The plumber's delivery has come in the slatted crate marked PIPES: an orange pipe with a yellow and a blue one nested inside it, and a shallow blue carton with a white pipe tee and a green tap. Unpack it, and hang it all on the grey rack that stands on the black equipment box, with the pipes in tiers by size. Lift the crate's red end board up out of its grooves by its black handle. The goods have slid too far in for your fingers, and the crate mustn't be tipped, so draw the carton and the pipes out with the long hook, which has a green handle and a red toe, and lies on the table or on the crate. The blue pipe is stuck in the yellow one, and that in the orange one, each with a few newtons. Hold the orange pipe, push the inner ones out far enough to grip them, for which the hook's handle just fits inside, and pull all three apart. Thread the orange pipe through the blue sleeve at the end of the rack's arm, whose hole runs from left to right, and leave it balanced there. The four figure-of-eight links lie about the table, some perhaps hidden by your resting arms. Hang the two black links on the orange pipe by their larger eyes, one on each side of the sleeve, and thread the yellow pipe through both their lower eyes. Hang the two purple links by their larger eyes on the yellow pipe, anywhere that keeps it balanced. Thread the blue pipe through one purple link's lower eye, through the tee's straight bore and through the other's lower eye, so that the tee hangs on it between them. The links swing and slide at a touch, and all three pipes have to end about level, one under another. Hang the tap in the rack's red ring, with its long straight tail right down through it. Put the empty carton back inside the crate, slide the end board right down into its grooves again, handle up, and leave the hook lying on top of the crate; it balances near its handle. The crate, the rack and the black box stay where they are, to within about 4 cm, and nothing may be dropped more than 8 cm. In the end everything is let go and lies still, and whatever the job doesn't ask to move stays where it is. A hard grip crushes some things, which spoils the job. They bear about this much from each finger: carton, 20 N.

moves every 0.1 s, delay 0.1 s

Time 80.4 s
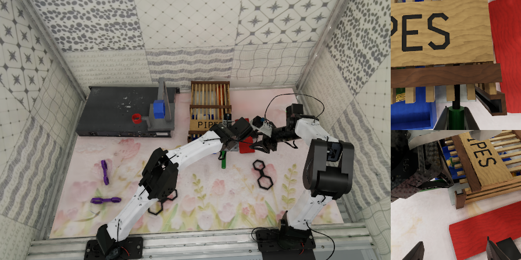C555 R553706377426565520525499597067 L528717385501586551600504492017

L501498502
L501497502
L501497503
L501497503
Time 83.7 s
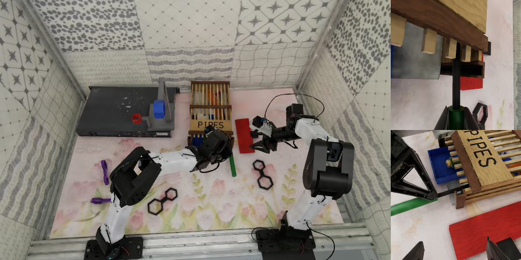C555 R553706377426565520525499597067 L532717377555567549574434507017

L493494512502493497490
L494494511502494498490
L496495508502496499490
L499495504502498499490
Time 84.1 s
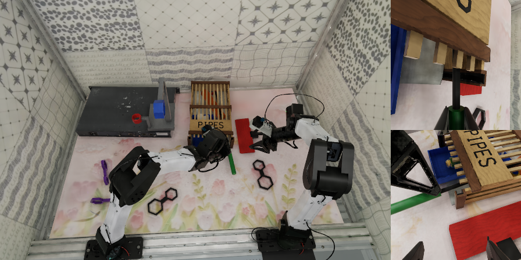C555 R553706377426565520525499597067 L530717379554566552572432511017

L501495501
L503495500
L504495500
L504495500
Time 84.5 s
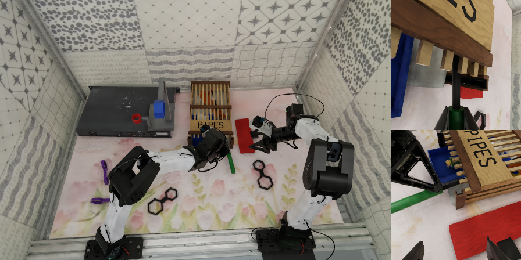C555 R553706377426565520525499597067 L529717380553566553572432512017

L504496500
L503495500
L504496500
L503496500
L504496500
L503496500
L503496500
L502496501
L502497501
L502497500
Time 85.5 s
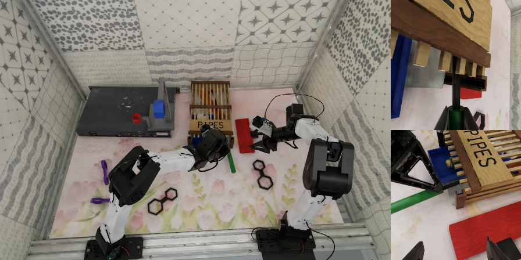C555 R553706377426565520525499597067 L530717380553565554572432512017

L502498500
L501498500
L502497504500501498490
L502496508500501497490
L502496512500501496490
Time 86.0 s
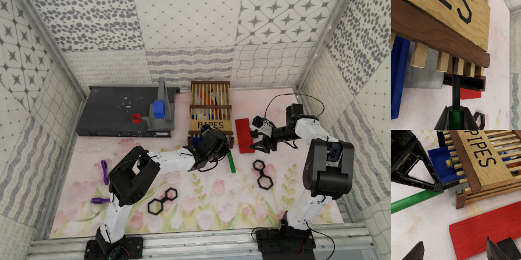C555 R553706377426565520525499597067 L530716380554565554572431511017

L501498516500500496490
L500500515
L500503513500499498490
L500503513
